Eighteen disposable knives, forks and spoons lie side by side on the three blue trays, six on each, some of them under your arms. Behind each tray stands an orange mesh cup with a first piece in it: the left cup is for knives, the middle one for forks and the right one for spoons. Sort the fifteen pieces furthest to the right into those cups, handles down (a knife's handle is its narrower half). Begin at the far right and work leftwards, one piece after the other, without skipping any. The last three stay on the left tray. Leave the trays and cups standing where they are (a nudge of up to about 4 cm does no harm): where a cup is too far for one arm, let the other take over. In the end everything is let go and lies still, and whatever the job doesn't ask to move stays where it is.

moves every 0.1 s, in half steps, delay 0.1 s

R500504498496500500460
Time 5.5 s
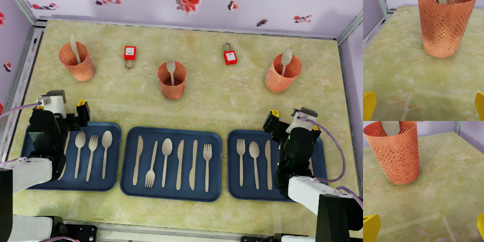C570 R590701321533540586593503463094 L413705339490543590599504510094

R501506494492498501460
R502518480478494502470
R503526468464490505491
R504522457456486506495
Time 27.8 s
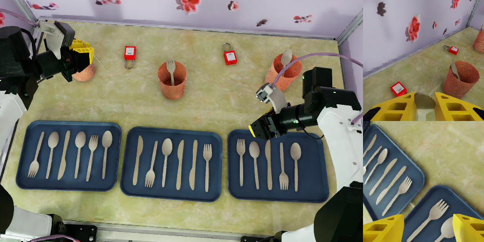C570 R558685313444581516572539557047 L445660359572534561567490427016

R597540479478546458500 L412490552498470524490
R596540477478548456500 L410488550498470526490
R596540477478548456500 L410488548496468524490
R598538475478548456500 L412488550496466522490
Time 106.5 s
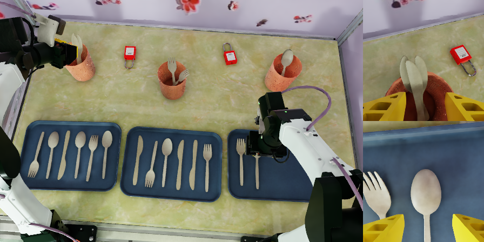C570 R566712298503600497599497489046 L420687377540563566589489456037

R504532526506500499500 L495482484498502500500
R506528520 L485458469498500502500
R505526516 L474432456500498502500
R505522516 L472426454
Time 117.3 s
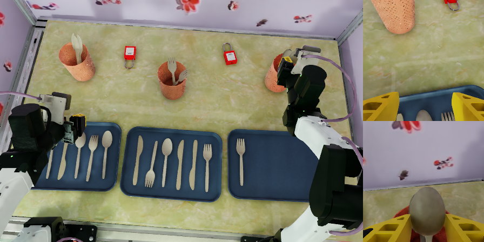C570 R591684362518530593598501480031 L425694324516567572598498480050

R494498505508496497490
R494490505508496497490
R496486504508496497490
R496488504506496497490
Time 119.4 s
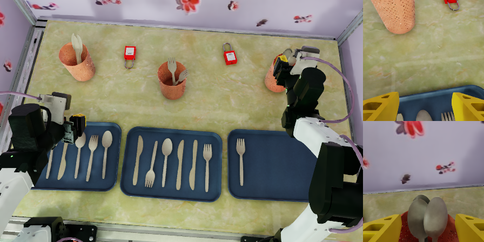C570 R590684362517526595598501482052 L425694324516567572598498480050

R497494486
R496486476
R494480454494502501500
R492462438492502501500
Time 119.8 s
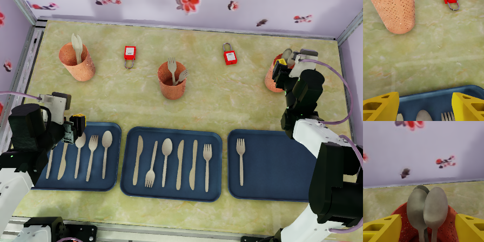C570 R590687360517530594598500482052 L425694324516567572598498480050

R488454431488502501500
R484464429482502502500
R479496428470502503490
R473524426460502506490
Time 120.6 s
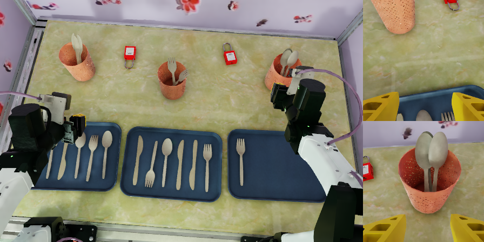C570 R585689341515557581599498484043 L425694324516567572598498480050

R470526416456504506500
R464516417458504506500
R459502419458504506500
R457492424460504506500
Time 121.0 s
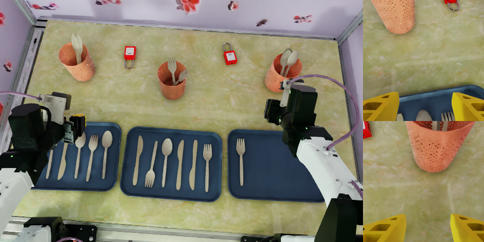C570 R580697329512575564599497485043 L425694324516567572598498480050

R460484429460504506500
R459484427460504506500
R457486426458504506500
R453490424456502506500
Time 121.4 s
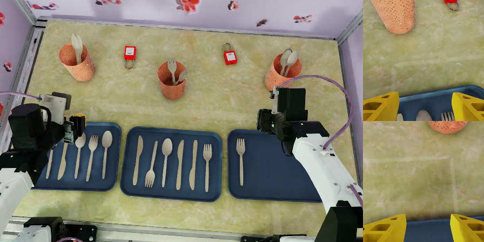C570 R573699319509588547599497487043 L425694324516567572598498480050

R449494426455500508500
R443500429453500508500
R447510422449502509500
R455512420451504508500
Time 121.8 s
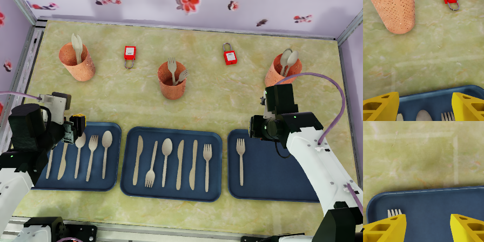C570 R566699312506596529599497489043 L425694324516567572598498480050

R469504428459506508500
R469502449466502507500
R465500471474498504500
R460500481478496504500
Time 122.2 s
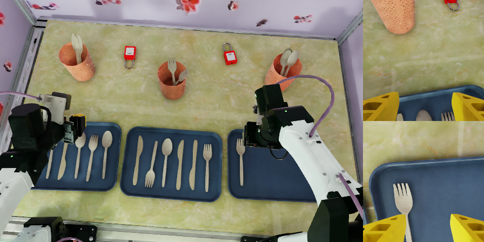C570 R562701305504599511599497490043 L425694324516567572598498480050

R465498485482498504500
R474494484486500503500
R479494488488500501500
R479496490490500501500
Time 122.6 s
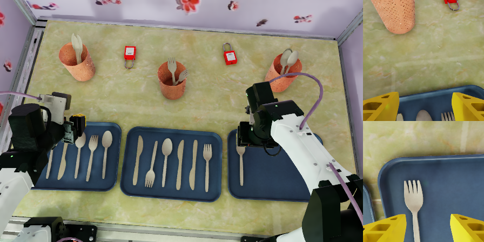C570 R558703305503600506600498493043 L425694324516567572598498480050

R477498494490498501500
R477498494490498501500
R480494496490498501500
R483492493492500501500
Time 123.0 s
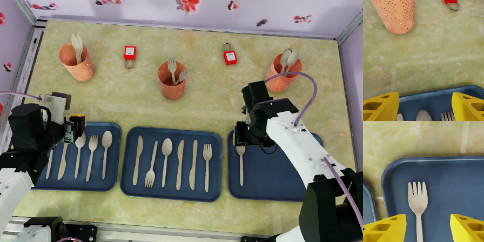C570 R556705305503600504600497494043 L425694324516567572598498480050

R487490489492500501500
R489488487492502501500
R489488487492502501500
R489488487492502501500
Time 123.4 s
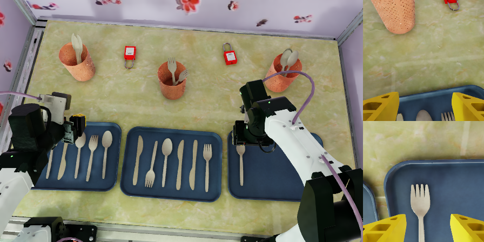C570 R555705306503600503600497495043 L425694324516567572598498480050

R491492489494500501500
R497496488
R499498492
R500500496
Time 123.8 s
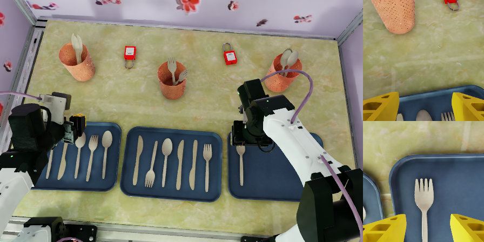C570 R554704305503600501600497495043 L425694324516567572598498480050

hold
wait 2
R498518498
R493536493502502500500
R493558493
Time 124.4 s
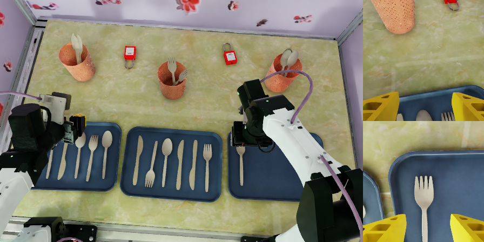C570 R554704304503600500600497495043 L425694324516567572598498480050

R495578490
R498570498
R501556506
R499536510506502501500
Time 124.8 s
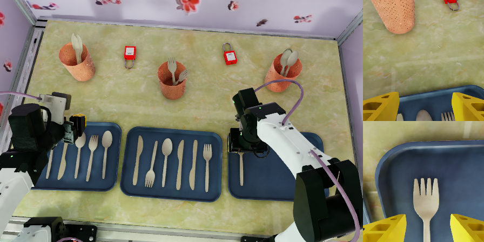C570 R553713302504600497600496494043 L425694324516567572598498480050

R499528508506502501500
R500526504
R502526500
R504524498
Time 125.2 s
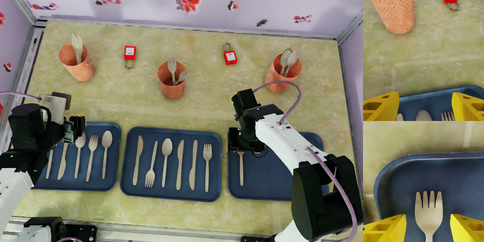C570 R553715303503600500600497494043 L425694324516567572598498480050

R504524496
R503520494
R503518494
R503516494
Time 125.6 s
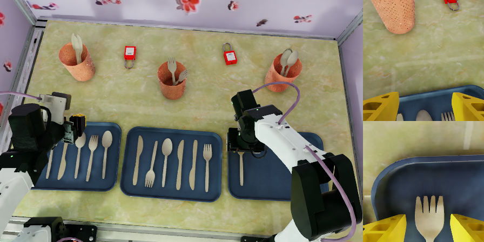C570 R553716304503600500600497494043 L425694324516567572598498480050

R503516494
R503516494
R504512496
R503512494
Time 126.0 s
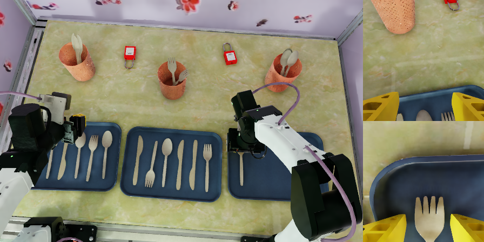C570 R553717303503600500600497494043 L425694324516567572598498480050

R503512492
R503512492500500500460
R503512492500500500460
R509512491500500498475
R509512491498500496475
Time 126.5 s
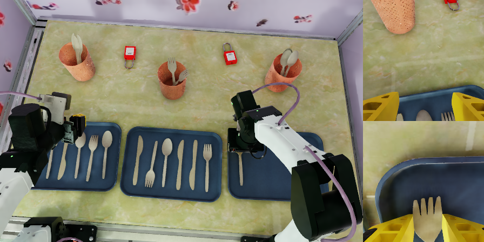C570 R552717304501600501600499494026 L425694324516567572598498480050

R509500489498500496475
R509488489
R509466493
R509444493
R509430493
R506416501
R505426508506500499490
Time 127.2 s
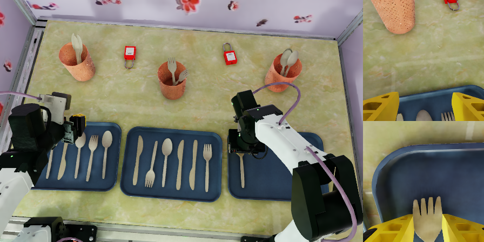C570 R552714302502600497600498494026 L425694324516567572598498480050

R505442506
R506458501
R506464501
R505464506506500499490
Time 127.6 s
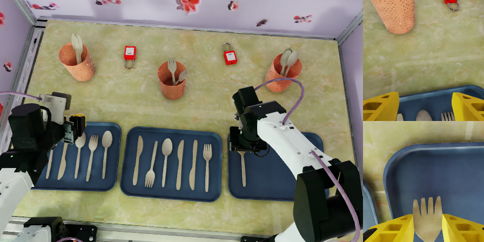C570 R552711302502600497600498494026 L425694324516567572598498480050

R505464508508500499490
R503468510508500499490
R505476508
R504490504
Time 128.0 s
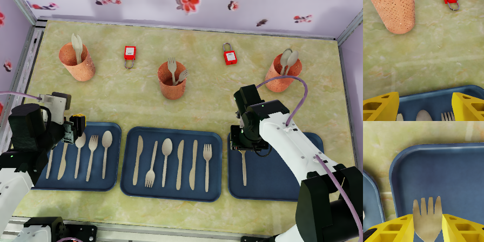C570 R552707302501600499600499494026 L425694324516567572598498480050

R506500499
R504502502
R502502502
hold
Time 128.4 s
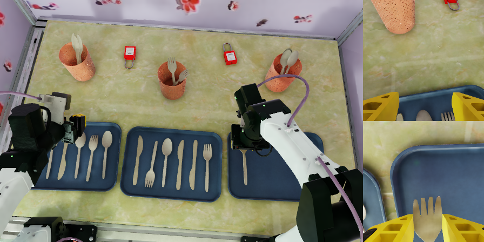C570 R553706303502600500600498494026 L425694324516567572598498480050

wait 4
R493494513504500500490
R486484523510500501490
R476470542518498500490
R466462551524498500490
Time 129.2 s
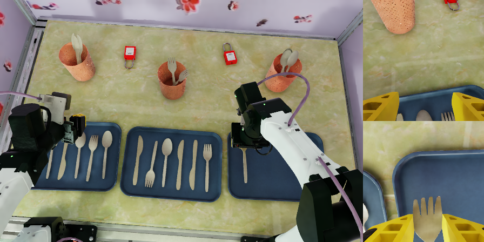C570 R552704305502600503600498494026 L425694324516567572598498480050

R459456560530498499490
R458454564534500501490
R458450570536502501490
R457446576538502501490
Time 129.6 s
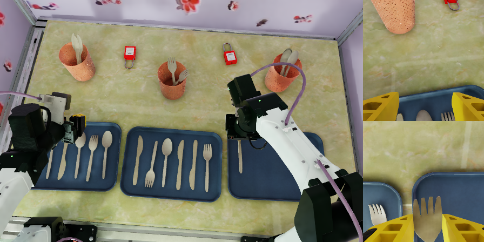C570 R548698311503599514600497496026 L425694324516567572598498480050

R455440580542500502490
R455442580542500502490
R453444579541500504490
R449440581541500504490
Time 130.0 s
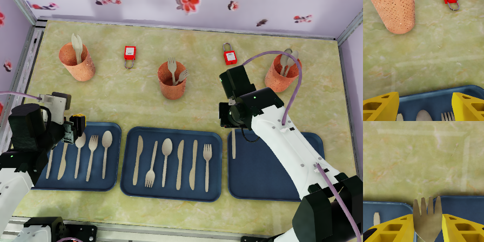C570 R542690320503595530600497496026 L425694324516567572598498480050

R445438583543500506490
R445442583543502506490
R443446583541502506490
R443448585541502506490
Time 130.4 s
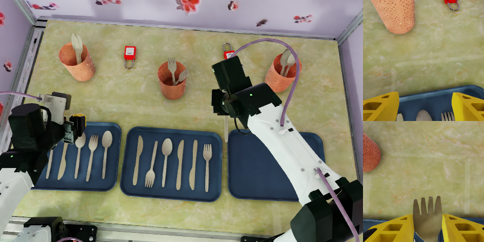C570 R536680329502589546600500497026 L425694324516567572598498480050

R440448588543502506490
R440448588543502506490
R438444588545502508490
R438438590545502510490
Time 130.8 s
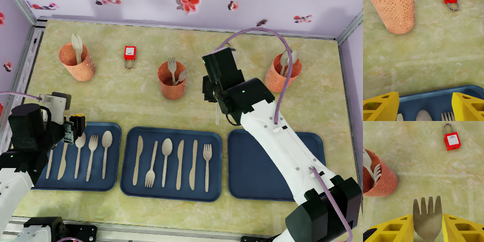C570 R530672338500579561600501498026 L425694324516567572598498480050

R436434588547504510490
R434430588549504512490
R433428586551504511490
R435424586553504513490
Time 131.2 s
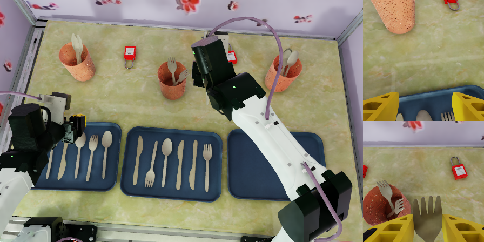C570 R523663347499567574600504498026 L425694324516567572598498480050

R435426582553504513490
R433428578553502513490
R428444573549500512490
R426456567545498510490
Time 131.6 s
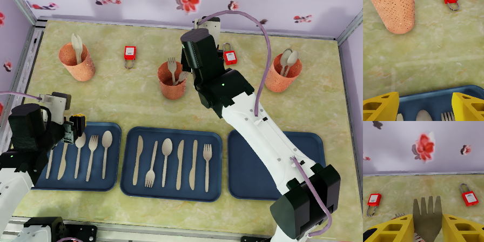C570 R516655356498551586600509497026 L425694324516567572598498480050

R437456560543500510490
R450446551545502512490
R458448544545502510490
R455456540545502510490
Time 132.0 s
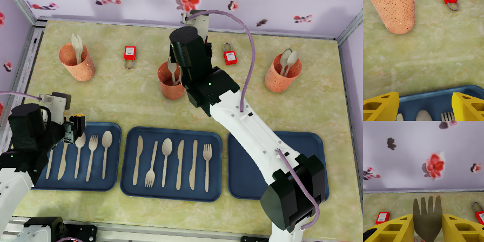C570 R510652362497538593599512498026 L425694324516567572598498480050

R453494530537500505490
R450536521528500499490
R455570508518498494490
R460586500513498493490
